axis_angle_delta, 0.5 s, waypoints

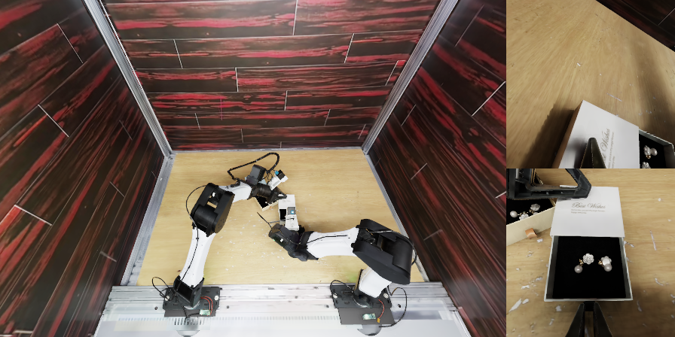R 264 -75 30, 76 -3 -65, -3 -100 1, 10. L 400 -69 49, -1 -88 -47, -89 -21 40, 0. Camera -112 61 892, 63 1 -78, -1 -100 -3

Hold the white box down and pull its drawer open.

right position: -0.1 0.0 0.2; rotation: -0.07 0.48 -0.87 0.2; gripper: 2.6
left position: -0.1 0.0 1.3
